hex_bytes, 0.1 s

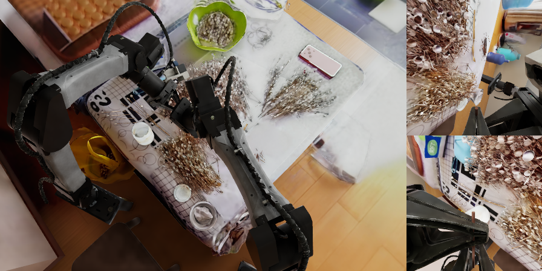R -83 631 285, -58 74 33, 63 67 -39, 13. L -68 634 313, 69 60 -41, 54 -80 -27, 1. Camera 786, 0 94 34, 100 0 0

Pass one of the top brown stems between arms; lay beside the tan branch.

7F983E78E7D67FB7FBDD58007EE7DC81080780EFF0
